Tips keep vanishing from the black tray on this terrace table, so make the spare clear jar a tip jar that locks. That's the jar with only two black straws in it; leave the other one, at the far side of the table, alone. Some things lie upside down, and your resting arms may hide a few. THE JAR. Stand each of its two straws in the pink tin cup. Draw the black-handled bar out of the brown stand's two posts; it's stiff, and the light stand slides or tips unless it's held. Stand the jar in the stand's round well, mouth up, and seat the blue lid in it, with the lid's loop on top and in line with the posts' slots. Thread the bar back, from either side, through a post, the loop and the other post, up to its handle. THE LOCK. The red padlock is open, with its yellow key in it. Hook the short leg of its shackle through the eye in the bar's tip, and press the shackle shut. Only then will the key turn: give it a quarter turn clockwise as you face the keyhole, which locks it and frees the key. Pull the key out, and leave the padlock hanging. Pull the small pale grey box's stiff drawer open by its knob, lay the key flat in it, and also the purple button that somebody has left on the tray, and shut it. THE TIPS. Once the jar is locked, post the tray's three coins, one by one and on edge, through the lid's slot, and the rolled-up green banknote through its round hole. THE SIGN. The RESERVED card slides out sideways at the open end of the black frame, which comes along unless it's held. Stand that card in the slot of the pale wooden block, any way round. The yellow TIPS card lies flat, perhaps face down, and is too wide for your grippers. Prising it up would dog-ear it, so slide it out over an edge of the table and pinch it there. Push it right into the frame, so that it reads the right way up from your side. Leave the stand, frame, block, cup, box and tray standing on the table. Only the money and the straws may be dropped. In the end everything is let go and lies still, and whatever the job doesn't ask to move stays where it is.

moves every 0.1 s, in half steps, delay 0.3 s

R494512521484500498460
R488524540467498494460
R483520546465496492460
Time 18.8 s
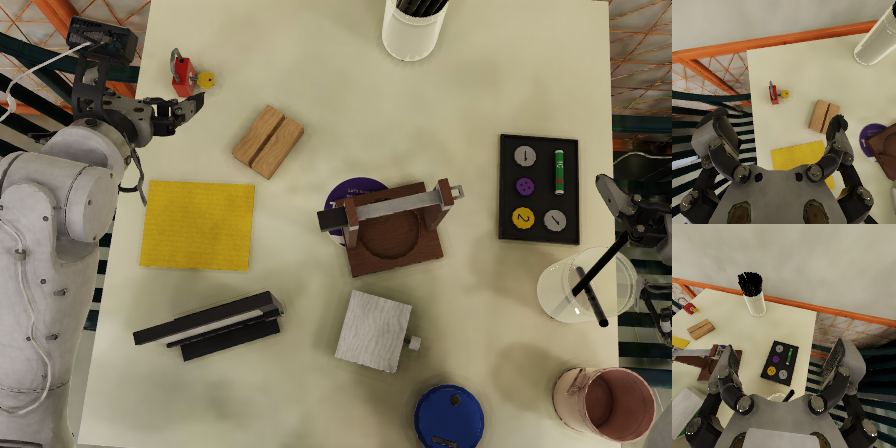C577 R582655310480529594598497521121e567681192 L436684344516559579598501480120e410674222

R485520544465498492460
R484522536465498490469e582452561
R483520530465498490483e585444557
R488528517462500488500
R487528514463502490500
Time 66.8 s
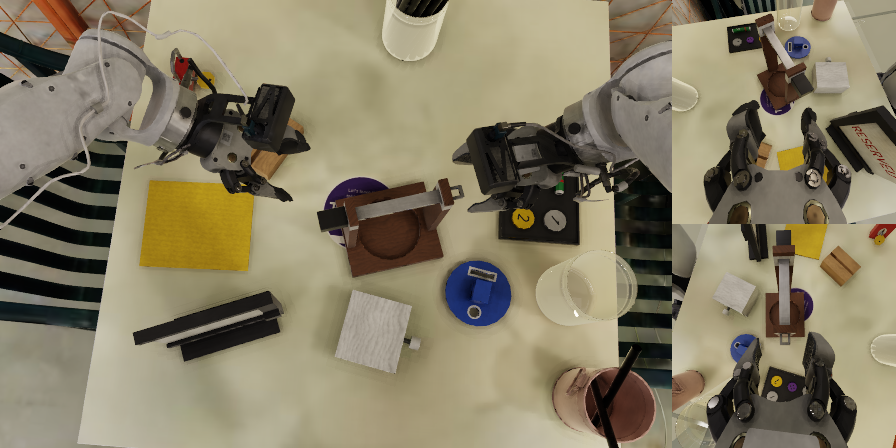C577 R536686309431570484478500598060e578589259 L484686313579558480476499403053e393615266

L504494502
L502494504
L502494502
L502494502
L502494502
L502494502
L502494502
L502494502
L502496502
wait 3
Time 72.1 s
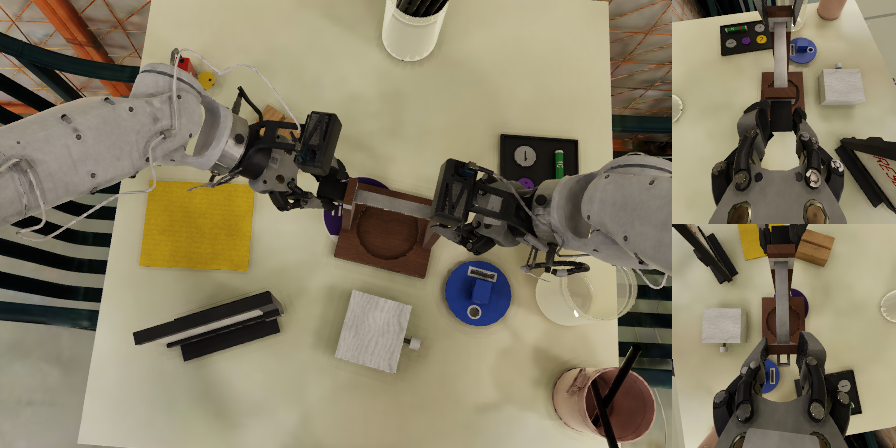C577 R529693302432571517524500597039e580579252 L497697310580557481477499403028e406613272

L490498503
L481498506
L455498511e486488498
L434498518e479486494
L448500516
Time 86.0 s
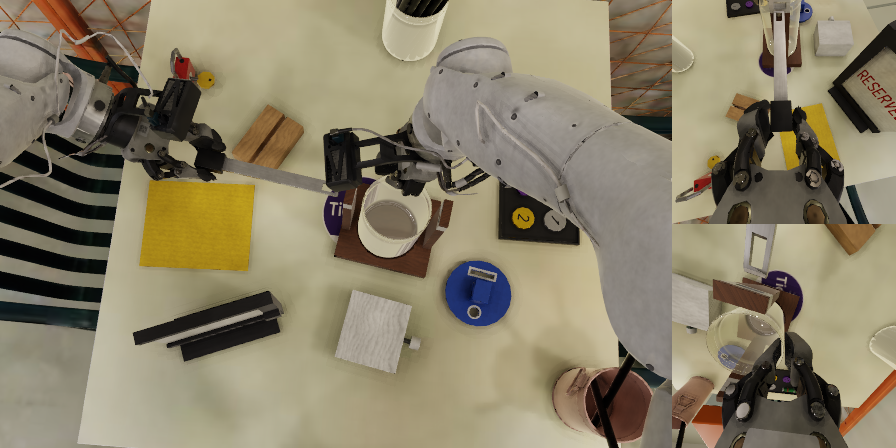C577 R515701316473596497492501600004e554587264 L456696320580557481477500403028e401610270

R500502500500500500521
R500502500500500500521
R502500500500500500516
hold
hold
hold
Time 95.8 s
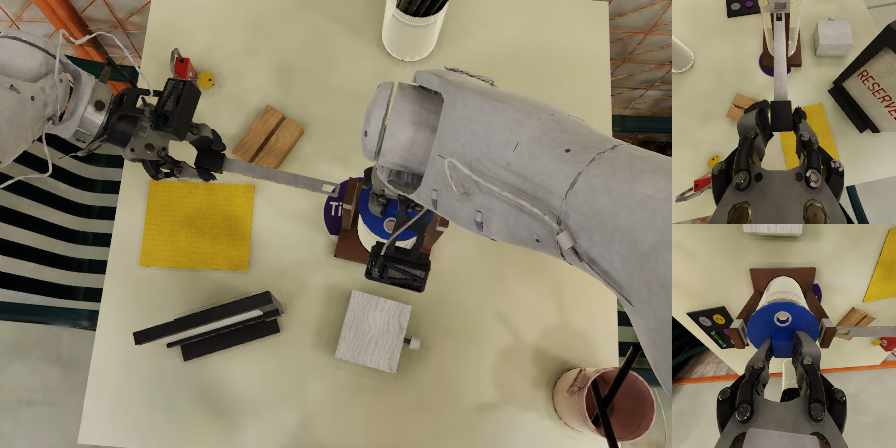C577 R516689305500600501403500523026e552573257 L456696320580557481477500403028e401610270

R502516502
R502518500
R502512500502498500490
R500510500
R502512498
R502514498
R502512500
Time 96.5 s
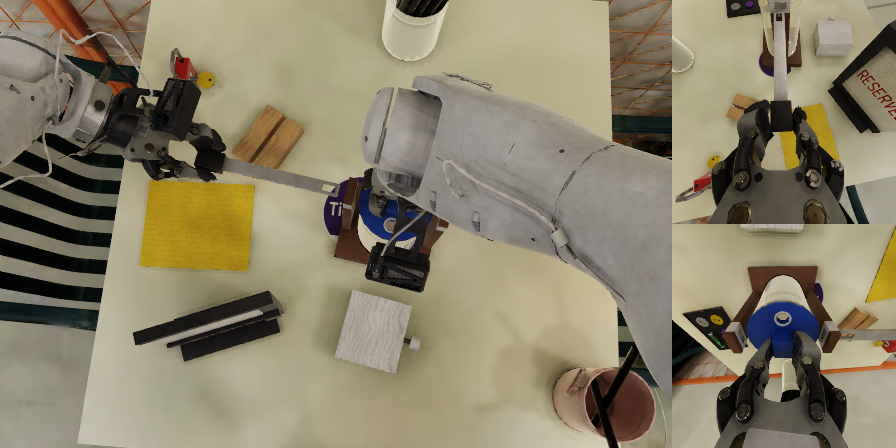C577 R516692305500600502403500523026e552575258 L456696320580557481477500403028e401610270

R500508500
hold
hold
hold
R500502500500500500518 L498498500500500498490
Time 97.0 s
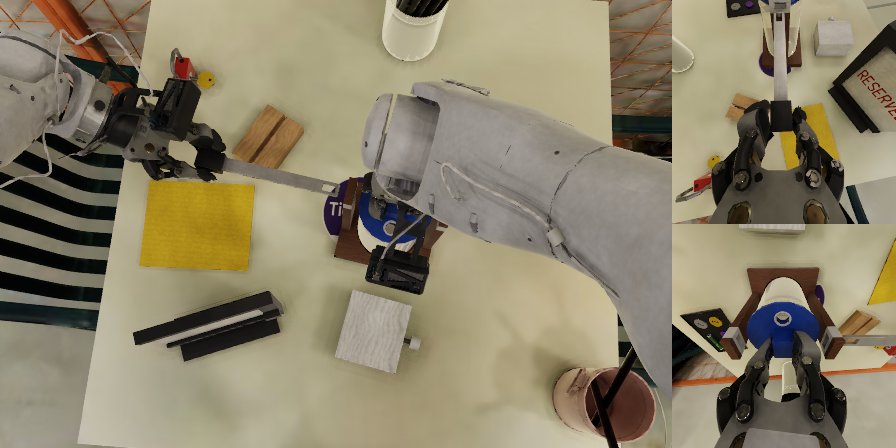C577 R516694305500600502403500522026e552576259 L456696320580557481477500403028e401610270

R500502500500500500518 L496498500500500496490
R500472500500500500515 L496500500
R500442500
R502442502502484502514
R506460501504468502514 Le513494505
R512472497502464500509 Le515494506
R514474496500464500500
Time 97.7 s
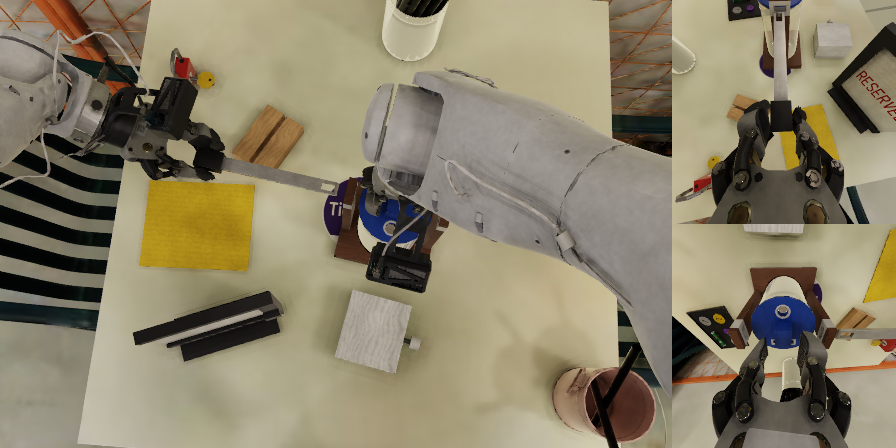C577 R516688305500600502402500520045e552572257 L456696320581556481477500403028e402610270

R516478496500464500500
R517480494502462500500
R519484492500462500500e523488487
R521486494500464500500e523492491
R517492494500464500500
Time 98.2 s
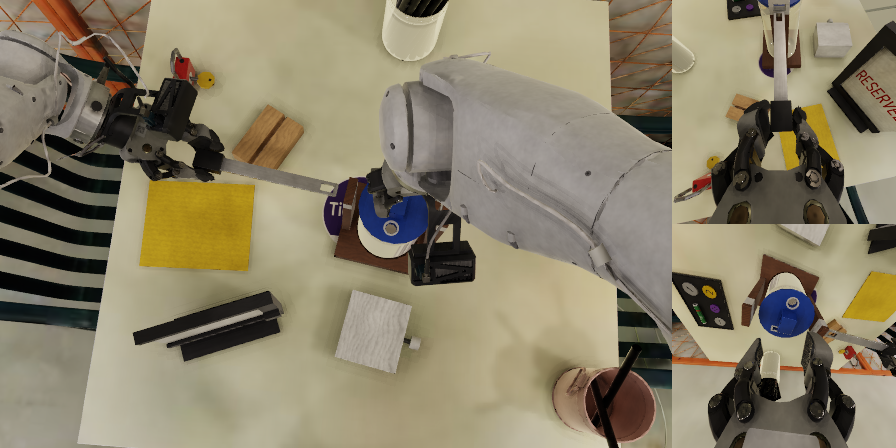C577 R518682305499600503401499490056e553567253 L455696319581556481477500403028e403610271

R519494494500462498500
R519496494500462498500 Le513496505
R520498496500464500500 Le513494505
R520500496498464500500 L496504498
R522502495498464498500
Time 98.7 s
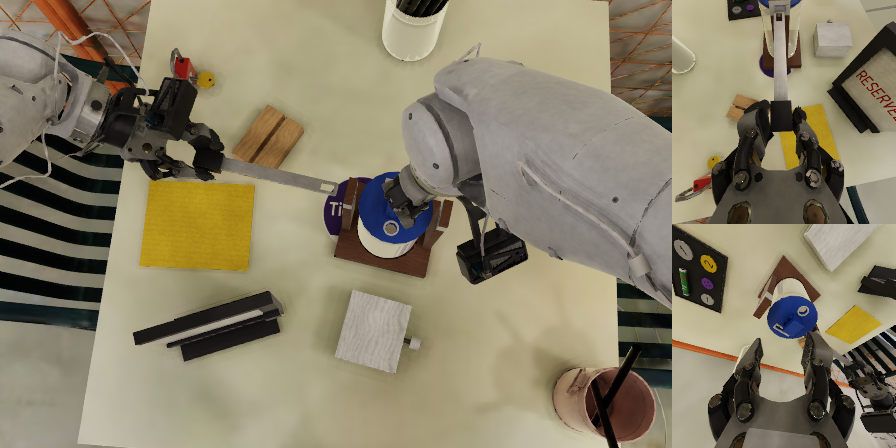C577 R522679303498600503412500452056e557564250 L456696320581556481477500403028e403609271

R520504498500464498500
R520506500500462498500
R520508498500462498500
R518512498500464498500e519510504
R515516494498466498500e519512506
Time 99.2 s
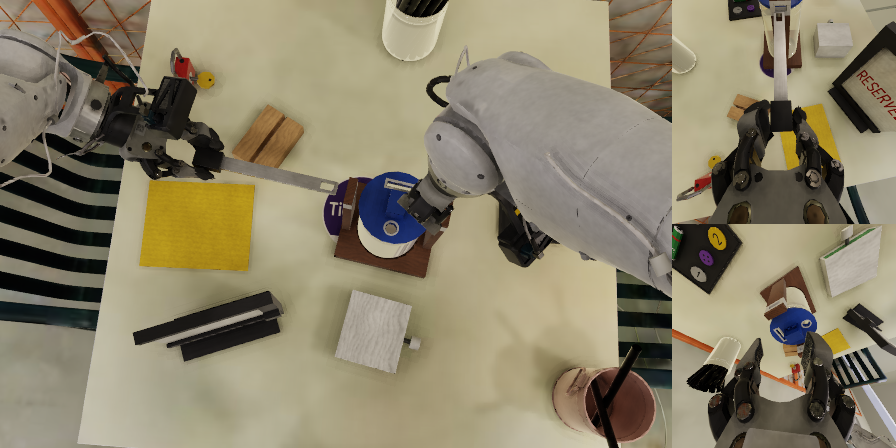C577 R527679302499600501434500425056e559564250 L455696320581556481477500403028e405609271

R509516493498470500500
R508514497500478500500
R510512497498482500500
R509514495498480500500
R508514497500480500500
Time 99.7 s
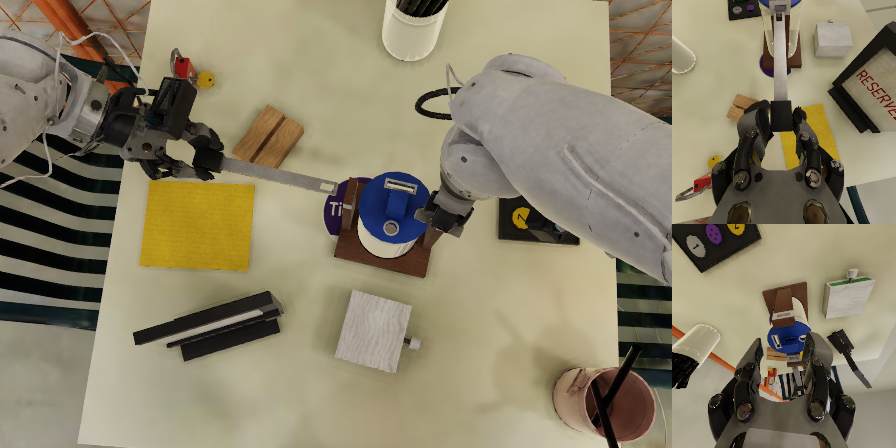C577 R530682302500600501459501409056e562566251 L455696320581556481477500403028e405609271

R508512497498482500500 Le510496503
R506508495498492500500 Le510496503
R504504500
hold
L502496502
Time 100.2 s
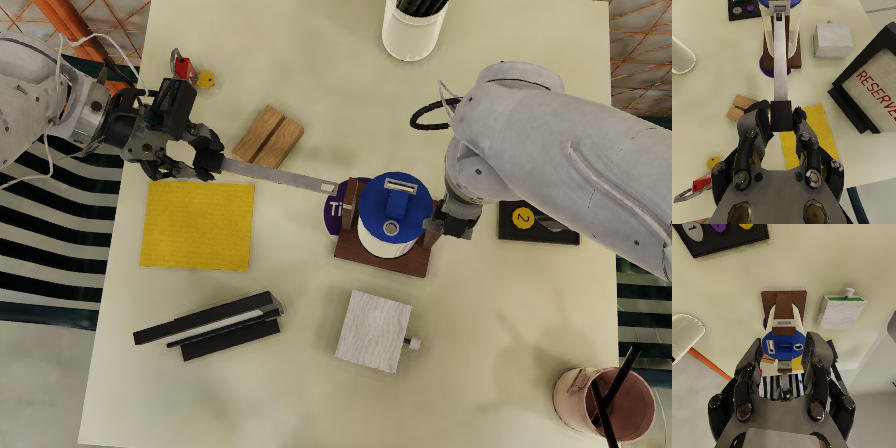C577 R532685302500600500477500403056e563568252 L455696319581556481477500403028e406609272

hold
hold
hold
hold
R500514498
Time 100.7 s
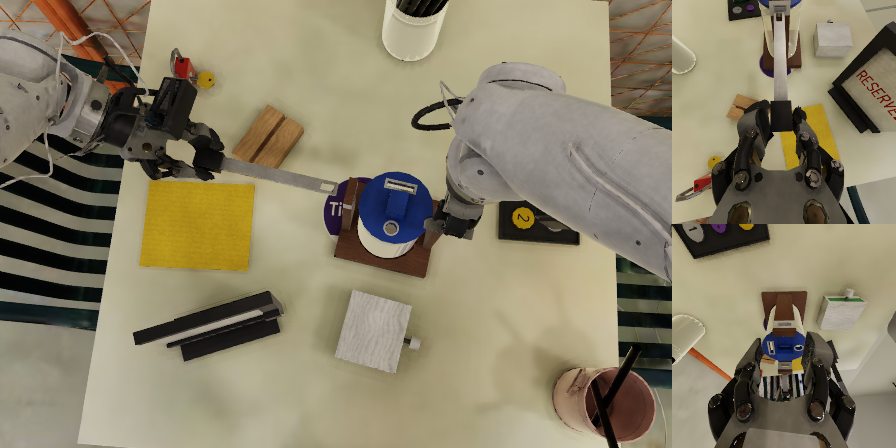C577 R532685302500600500477500403056e563568252 L455696320581556481477500403028e406608272

R498526498
R498528496
R498516498
R500512502e478500505
R500512502e474500505
R502514502
R500514502
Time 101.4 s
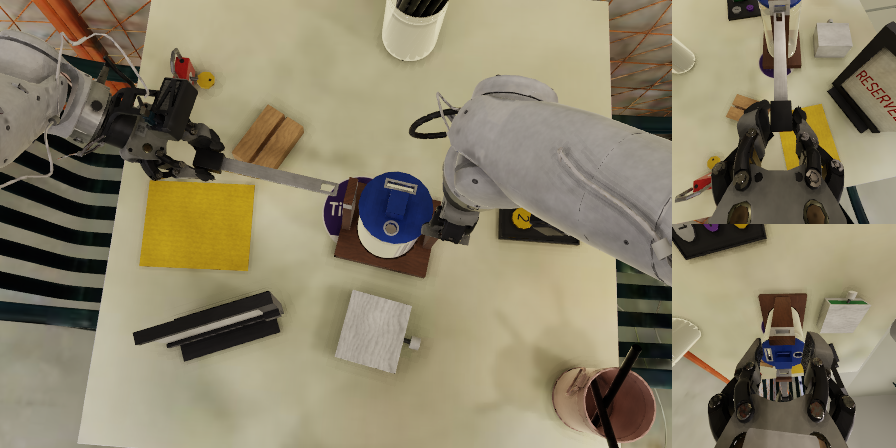C577 R532690301500600500476500403056e563570254 L456696320581556481477500403028e406608272

R498514500
R498514500e478502505
R498508502500498498460e480500502
R502502502500498498460
R500498502500498500460
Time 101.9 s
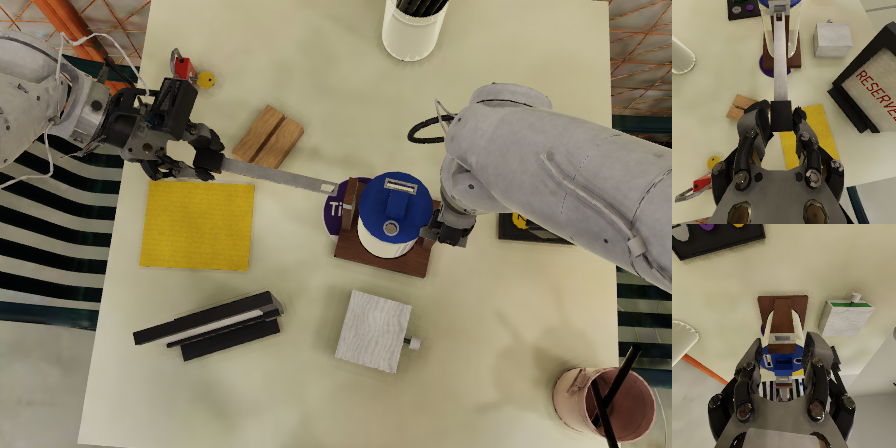C577 R532694301500600500476500403056e560571255 L456696320581556481477500403028e406608272

R498498500500500500462
R498498500500500500462
R498498500500500500462
hold
hold
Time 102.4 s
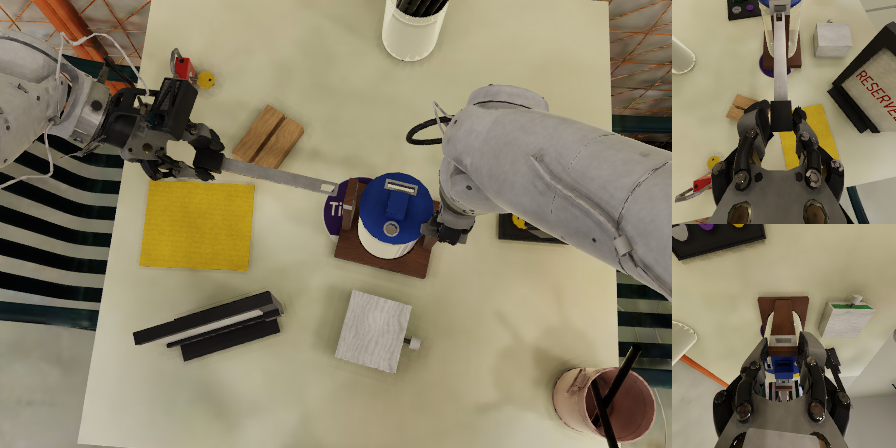C577 R532695301500600500477500403039e557571256 L456696320581556481477500403028e406608272

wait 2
L506500499502502500490
L514502498
L520500496
L522500495
L518498496
L518500496
L512500497
